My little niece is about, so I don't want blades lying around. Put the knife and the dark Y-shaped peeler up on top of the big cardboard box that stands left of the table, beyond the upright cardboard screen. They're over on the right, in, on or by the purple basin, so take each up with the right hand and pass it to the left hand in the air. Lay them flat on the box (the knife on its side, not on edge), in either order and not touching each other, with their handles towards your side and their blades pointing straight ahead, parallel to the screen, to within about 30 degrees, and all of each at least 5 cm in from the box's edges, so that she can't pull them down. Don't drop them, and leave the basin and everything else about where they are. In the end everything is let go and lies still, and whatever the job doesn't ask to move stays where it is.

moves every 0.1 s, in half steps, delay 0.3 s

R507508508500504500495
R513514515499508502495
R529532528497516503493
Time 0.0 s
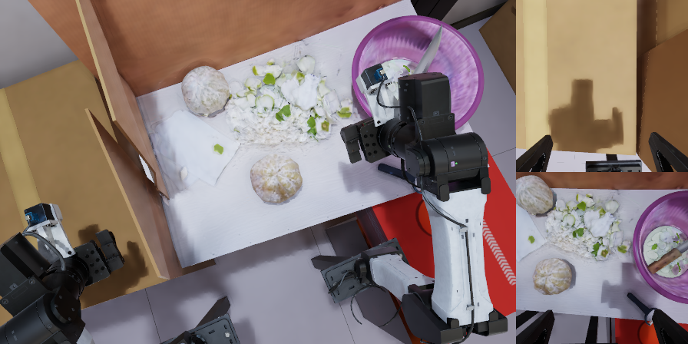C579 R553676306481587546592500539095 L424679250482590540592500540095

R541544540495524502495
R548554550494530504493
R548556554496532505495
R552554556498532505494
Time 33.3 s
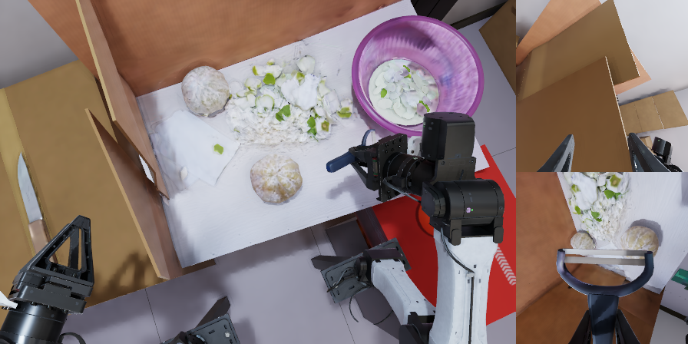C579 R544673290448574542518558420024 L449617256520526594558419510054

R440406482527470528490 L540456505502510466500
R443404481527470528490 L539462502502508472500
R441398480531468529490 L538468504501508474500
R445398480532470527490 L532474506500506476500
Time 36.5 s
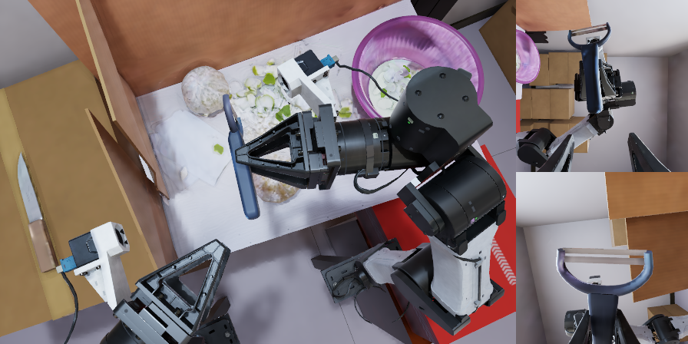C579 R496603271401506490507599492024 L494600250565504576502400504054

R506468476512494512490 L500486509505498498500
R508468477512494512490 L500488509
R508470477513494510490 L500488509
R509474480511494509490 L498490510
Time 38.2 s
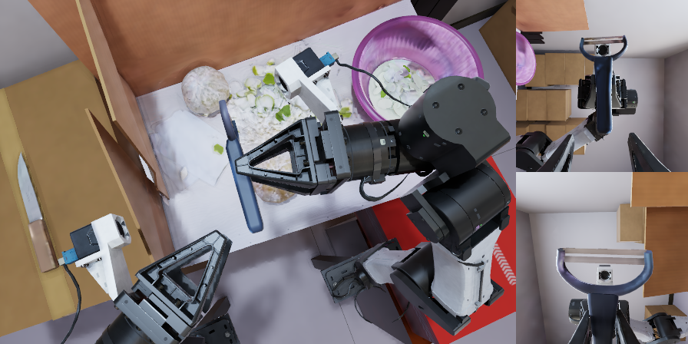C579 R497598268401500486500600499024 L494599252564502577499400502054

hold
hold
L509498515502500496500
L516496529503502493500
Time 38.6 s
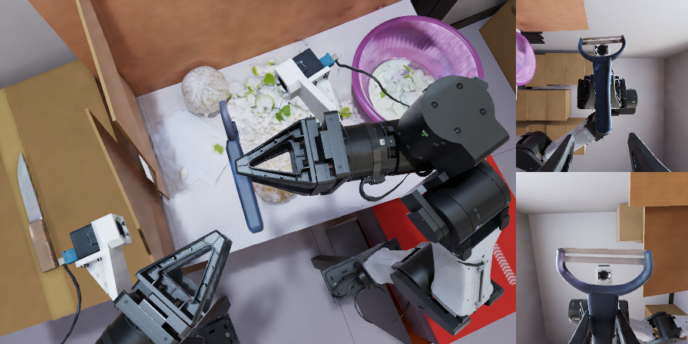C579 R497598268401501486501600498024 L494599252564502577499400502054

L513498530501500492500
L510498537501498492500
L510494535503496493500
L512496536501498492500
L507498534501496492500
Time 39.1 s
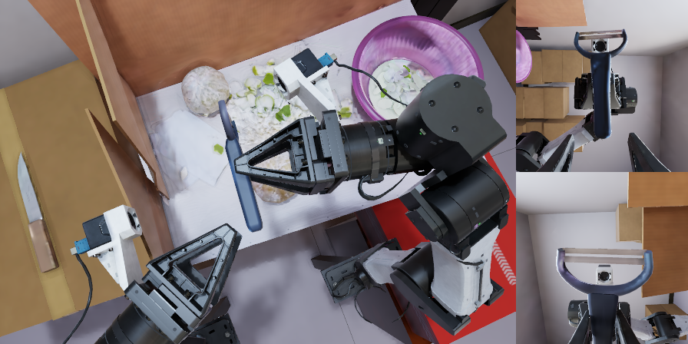C579 R496599268401501486501600498024 L497599254566500575497400502054

L505502533501496494500
L508504532501498494500
L507500527501498494500
L505500522501498494500
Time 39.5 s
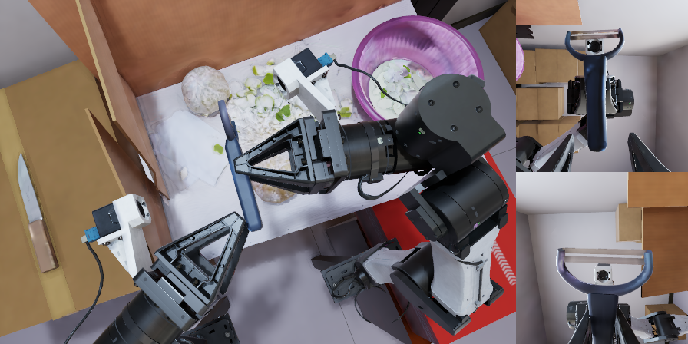C579 R496599268401501486501600498024 L499598257566496575494400500054

L504500520
L504504520
L503504517
L501506518
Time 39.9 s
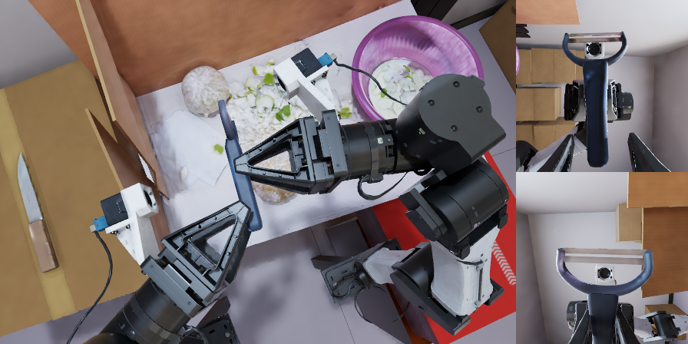C579 R496599268401501486501600498024 L500598259566494575491400500054

L501508518496498498460
L501508518496498498460
L501510518496498498465
L500500515501498498480
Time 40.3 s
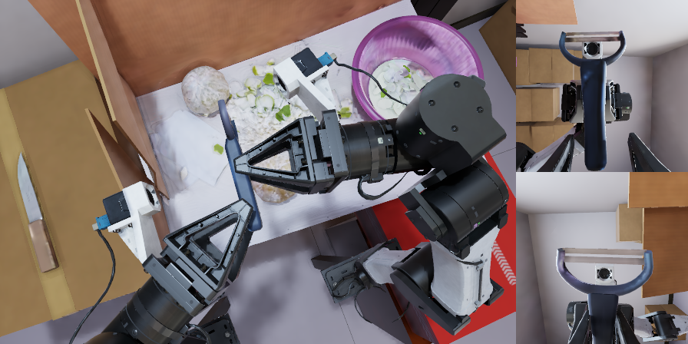C579 R496599268401501486501600498024 L501597259566493575490400499045

L500500515501498498481
L499500513501498498481
L499500513
R500502496 L500500511
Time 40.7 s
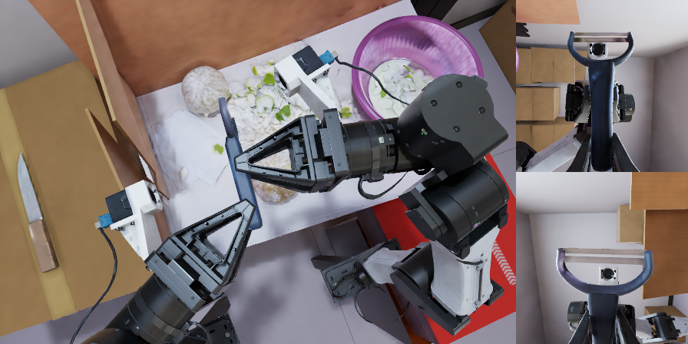C579 R496598269401500486500600499024 L501598260566494575490400500020

R500502496 L499500508
R501502494 L499500508
R499502493 L499498508
R499502493 L497498507
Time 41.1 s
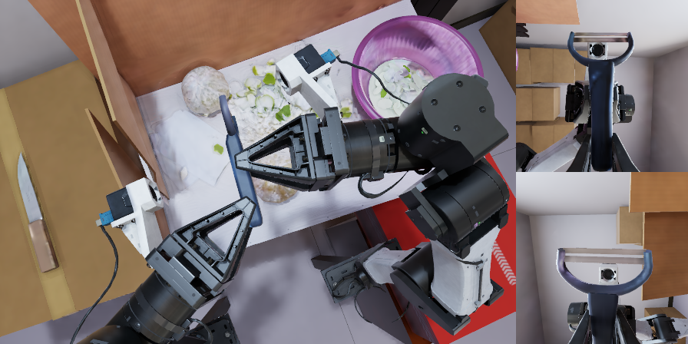C579 R496598269401500488501600499024 L501598261566494575490400500020

R499500493 L498498505
R499500493 L498498505
R499500493 L500498504
R500500491500496500529 L499498506
R500500491500496500529 L498498504
R500500491500496500524
L499502487
L502500477
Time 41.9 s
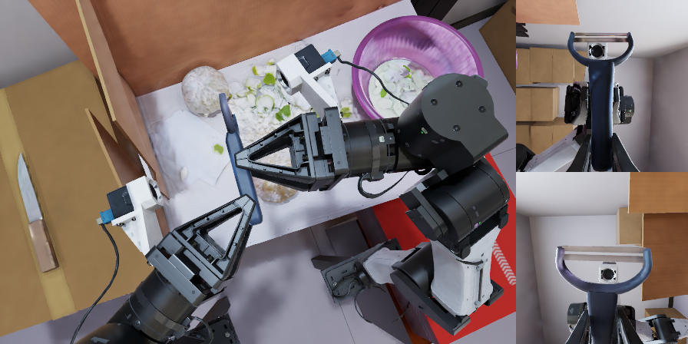C579 R496599269401501487501600499039 L501598262565493575489401500020

R503498503 L502500477
R503498503 L501502478
R512498503 L491496485502500505490
R523498502500498500500 L482492492501496507490
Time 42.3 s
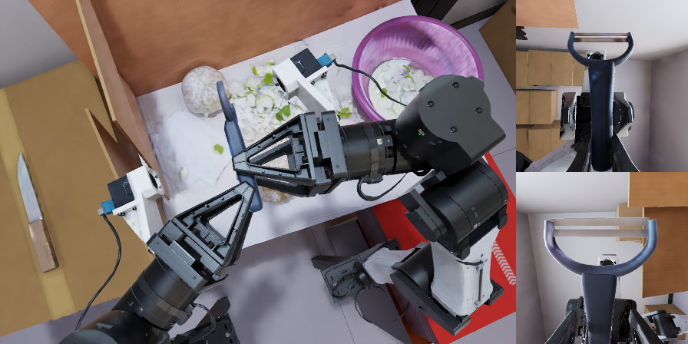C579 R496599268401501486501600498051 L501598264564492576488401500020

R535508516507508499500 L459482499505488513490
R543518526512514497500 L439478503507482519490
R545532536520524494500 L426492508505478524490
R544540544528530491500 L423510511501478527490
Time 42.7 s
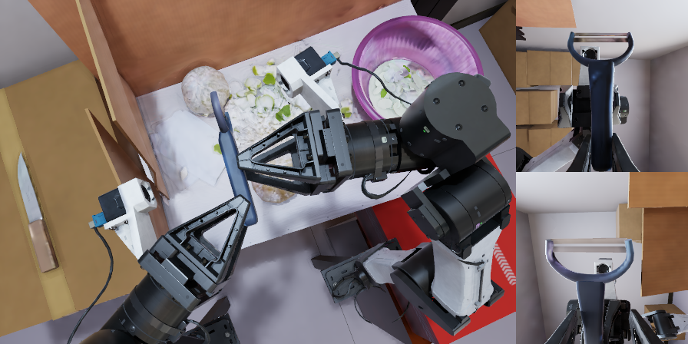C579 R498599269401501486501600499051 L499595260564491577489401497020

R537546549530532487500 L424534514493480530490
R534548557533534486500 L426546517491482531490
R530544560529534484500 L428554518489484530490
R529542557527532484500 L429560516489484530490
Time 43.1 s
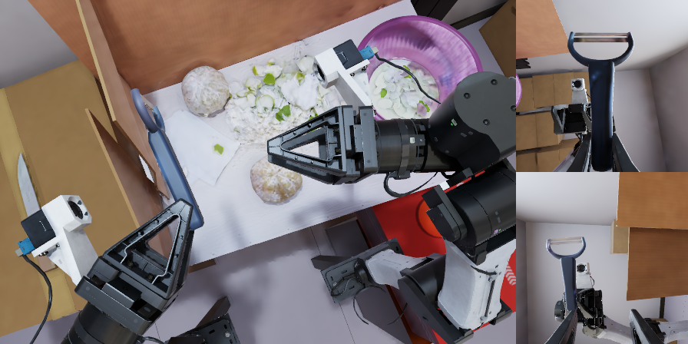C579 R505602274400504498504600508051 L485589259552490585500401489020

R524532548524528486500 L430562515488486532490
R523530541521524487500 L431564513488486532490
R519524535516520488500 L432566511486488531490
R519516531516518489500 L431570513485490528490
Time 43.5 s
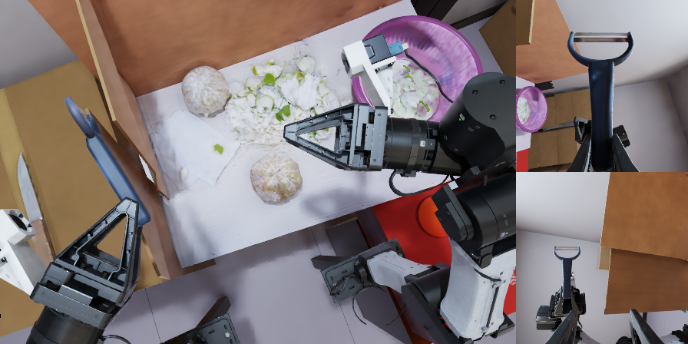C579 R510608281401510514512597520051 L471595260540499592516402492020

R516516529513516490500 L433574514485490528490
R516514527510516492500 L432578515484492526490
R515514524510514493500 L438578512483494528490
R515516524508514493500 L445576506485496528490
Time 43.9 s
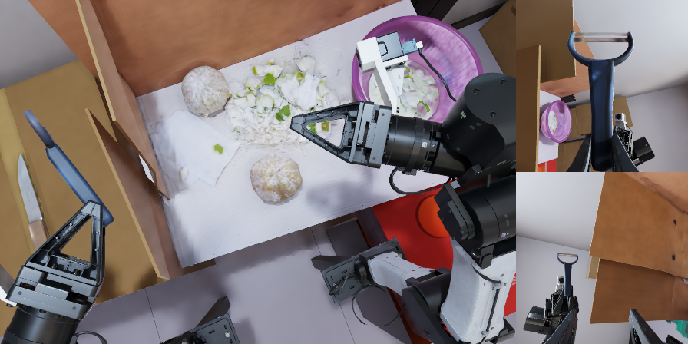C579 R513611285403513522519595526051 L459602261529509595531405499020

R514514522508512493500 L454580506484498530490
R513510521507512494500 L455588508482498529490
R510510517504510495500 L457588507482498531490
R507508514502508496500 L456588505481496533490
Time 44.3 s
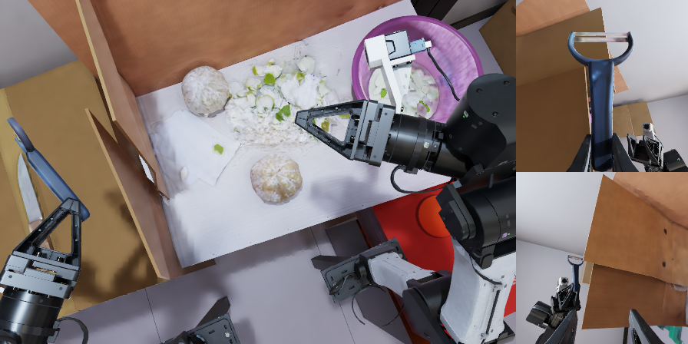C579 R515613287405514528523593530051 L448613262521520596542410509020

R506506511502506496500 L458588501479496532490
R504504511501506498500 L458590501479498532490
R504504511 L459592499477498531490
R504504511 L461594500475498532490
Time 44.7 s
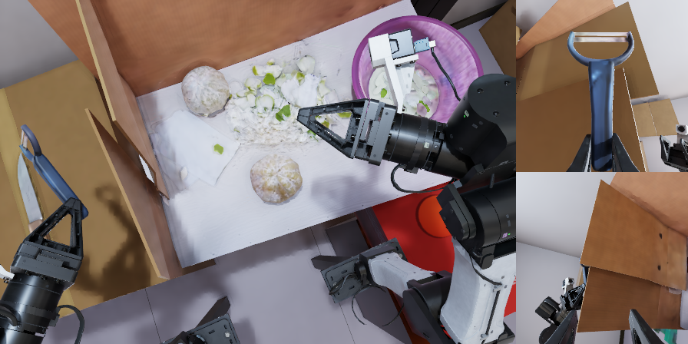C579 R515613288406515530525592531051 L442627264517531593553417518020

R505502509 L460594497475498532490
R504502506 L460594495475500532490
L463592494475502531490
L462590496477502531490
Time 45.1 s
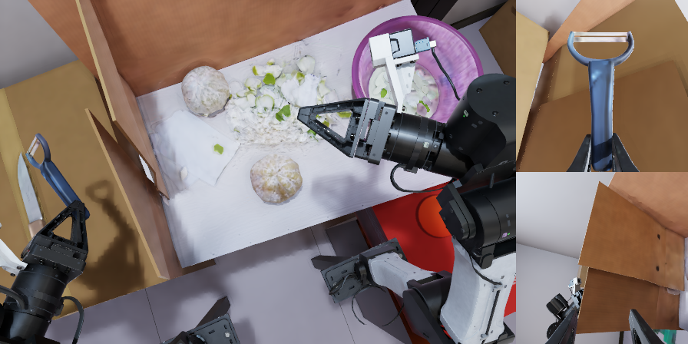C579 R516614289406516531526592530051 L437640264511543589564428527020

L460588495476504533490
L459584495478504534490
L459582495478504534490
L459582493478506534490
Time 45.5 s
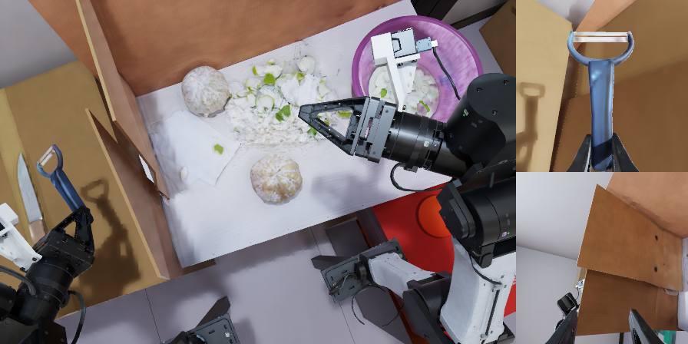C579 R516614290407516532526592530051 L432655263506556582572440536020

L459582493476506533490
L459580493476506533490
L458582492477506531490
L457582489477506531490
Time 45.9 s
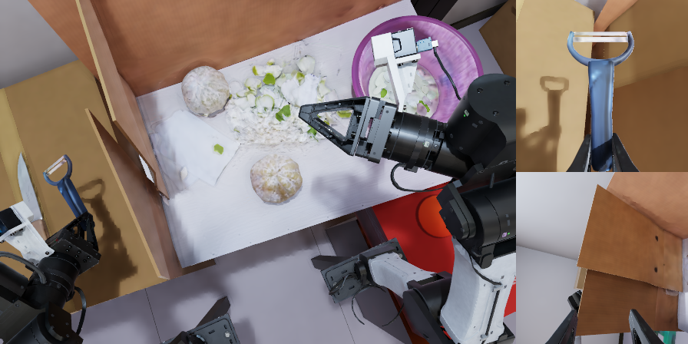C579 R516614290407516532526592530051 L427669262499566575580455541020

L459582488477508531490
L459580488477508531490
L459578488478508530490
L459576488481506529490
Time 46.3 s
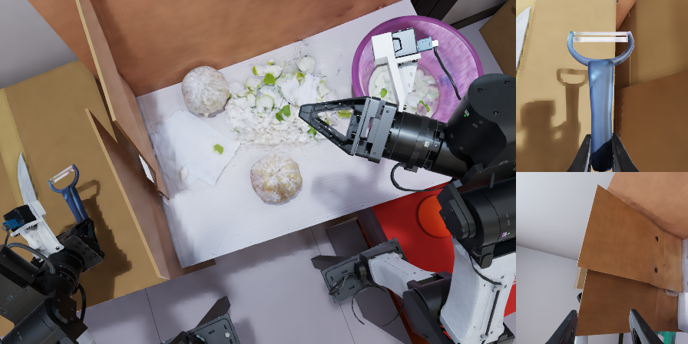C579 R516614290407516533526592531051 L421683260492575566585471543020

L463568490482506525490
L467562492483506523490
L474548495487506520490
L477546496491504516490
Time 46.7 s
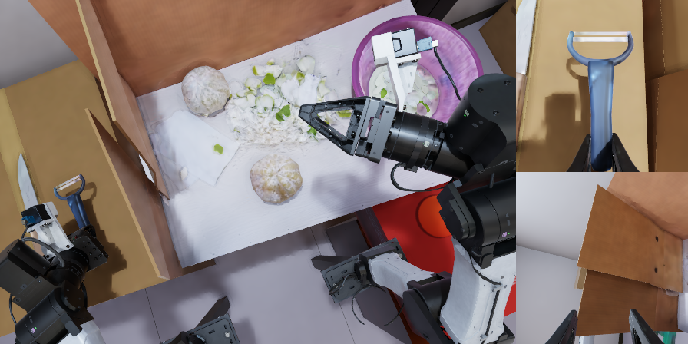C579 R516614290407516533526592531051 L417696258485581557589486543020

L486542498493504510490
L491538500495502506490
L493530501
L495526502
